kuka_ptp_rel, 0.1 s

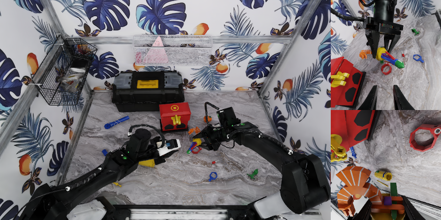R joints 20 87 59 -32 -36 72, 298 -88 151, 17 69 -70, -60 -49 -63, 40. L joints -39 66 37 2 25 33, 235 22 203, 37 -83 -42, -91 -24 -33, 25. Camera -122 54 900, 63 1 -78, 1 -100 0

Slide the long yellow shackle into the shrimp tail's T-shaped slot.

R: PTP_REL {A1 0.33, A2 -0.38, A3 -1.22, A4 3.51, A5 -0.56, A6 -5.51}
R: GRIP(0.0)
L: PTP_REL {A1 0.65, A2 -0.61, A3 0.02, A4 -3.42, A5 -2.05, A6 2.72}
L: GRIP(24.9)
